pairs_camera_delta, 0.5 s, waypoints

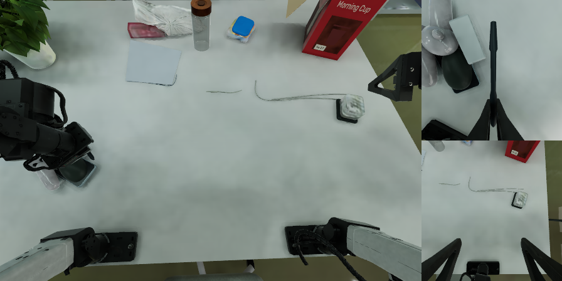R 350 -103 315, -2 -12 99, 100 -4 1, 94. L -350 26 480, -13 18 97, 73 -65 22, 9. Camera 559, 1 -41 -91

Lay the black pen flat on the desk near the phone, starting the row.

R: position x=+0 y=+0 z=+0 | L: position x=+31 y=+30 z=+8 rotation rx=-4.0 ry=+9.0 rz=+24.9 grip=-9
